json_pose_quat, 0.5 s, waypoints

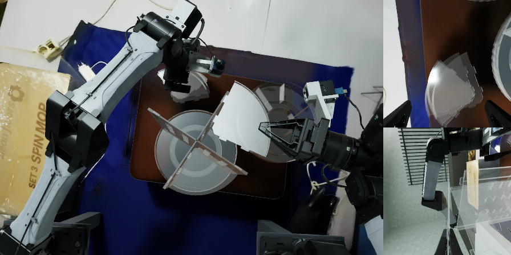R 262 -168 336, 30 94 -18, -9 -16 -98, 3. L 448 -20 90, -1 -29 -96, -98 17 -4, 93. Camera 174 -38 835, 16 1 -99, 5 -100 0
{"right": {"position": [0.262, -0.168, 0.336], "rotation": [0.635, -0.756, 0.134, -0.085], "gripper": 0.003}, "left": {"position": [0.448, -0.020, 0.090], "rotation": [0.099, 0.634, -0.759, 0.111], "gripper": 0.093}}

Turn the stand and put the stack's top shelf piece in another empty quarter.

{"right": {"position": [0.246, -0.165, 0.293], "rotation": [0.634, -0.745, 0.172, -0.116], "gripper": 0.000}, "left": {"position": [0.434, -0.022, 0.047], "rotation": [0.102, 0.643, -0.755, 0.083], "gripper": 0.095}}
